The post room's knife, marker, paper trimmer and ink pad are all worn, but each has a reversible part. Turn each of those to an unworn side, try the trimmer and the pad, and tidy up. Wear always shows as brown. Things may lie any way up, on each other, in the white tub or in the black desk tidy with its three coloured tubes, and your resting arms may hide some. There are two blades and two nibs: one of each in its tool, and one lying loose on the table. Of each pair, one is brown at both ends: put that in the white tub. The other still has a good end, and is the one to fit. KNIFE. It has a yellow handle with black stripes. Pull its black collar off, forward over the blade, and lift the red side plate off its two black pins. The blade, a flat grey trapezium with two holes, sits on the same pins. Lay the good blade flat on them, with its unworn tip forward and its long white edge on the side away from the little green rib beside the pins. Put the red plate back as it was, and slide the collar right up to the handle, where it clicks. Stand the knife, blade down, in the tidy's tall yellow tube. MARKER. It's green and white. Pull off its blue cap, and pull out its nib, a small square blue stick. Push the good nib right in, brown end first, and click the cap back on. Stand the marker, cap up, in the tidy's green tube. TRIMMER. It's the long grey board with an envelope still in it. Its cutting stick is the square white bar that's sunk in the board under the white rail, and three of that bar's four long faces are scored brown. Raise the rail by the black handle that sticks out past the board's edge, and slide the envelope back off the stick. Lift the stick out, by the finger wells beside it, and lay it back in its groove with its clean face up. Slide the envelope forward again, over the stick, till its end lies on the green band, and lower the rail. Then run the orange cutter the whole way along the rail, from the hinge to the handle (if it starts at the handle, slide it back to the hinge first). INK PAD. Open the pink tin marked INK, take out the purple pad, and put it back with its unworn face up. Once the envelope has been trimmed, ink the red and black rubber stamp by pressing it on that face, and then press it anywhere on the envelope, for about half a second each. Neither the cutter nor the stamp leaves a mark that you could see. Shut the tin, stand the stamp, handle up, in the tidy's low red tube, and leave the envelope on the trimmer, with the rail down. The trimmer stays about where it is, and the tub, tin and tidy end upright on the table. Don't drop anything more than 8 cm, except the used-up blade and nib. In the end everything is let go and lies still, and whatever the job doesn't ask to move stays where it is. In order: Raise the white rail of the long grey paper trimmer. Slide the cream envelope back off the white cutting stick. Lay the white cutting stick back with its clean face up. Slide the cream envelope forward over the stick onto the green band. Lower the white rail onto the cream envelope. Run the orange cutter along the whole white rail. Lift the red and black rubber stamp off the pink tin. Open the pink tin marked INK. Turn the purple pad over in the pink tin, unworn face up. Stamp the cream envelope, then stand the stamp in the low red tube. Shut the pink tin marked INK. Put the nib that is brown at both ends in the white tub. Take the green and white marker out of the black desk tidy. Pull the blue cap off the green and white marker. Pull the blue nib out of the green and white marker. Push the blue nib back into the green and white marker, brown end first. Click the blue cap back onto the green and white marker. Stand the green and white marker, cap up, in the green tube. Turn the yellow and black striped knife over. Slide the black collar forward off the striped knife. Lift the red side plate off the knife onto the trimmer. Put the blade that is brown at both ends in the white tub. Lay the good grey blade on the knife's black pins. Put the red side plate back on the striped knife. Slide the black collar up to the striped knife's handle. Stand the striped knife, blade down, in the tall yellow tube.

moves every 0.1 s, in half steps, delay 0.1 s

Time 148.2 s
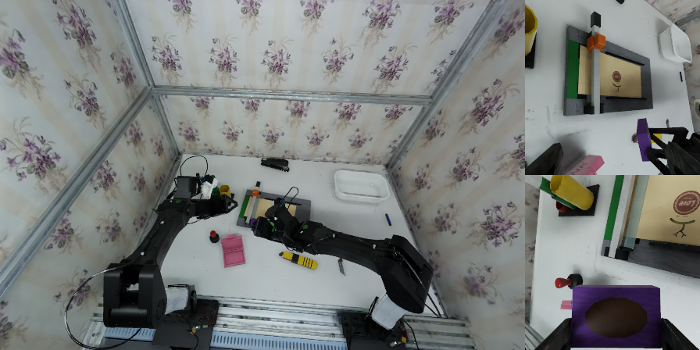C549 R500692353449571548582557502070 L472679367567561542572433484087

R508430539503494554500 L565488524489494453500
R500440526502492546500 L554490521492496461500
R509432533503494550500 L560490522490496457500
R511426535503492556500 L565484526491494453500
R504436522505490548500 L552488521492494461500
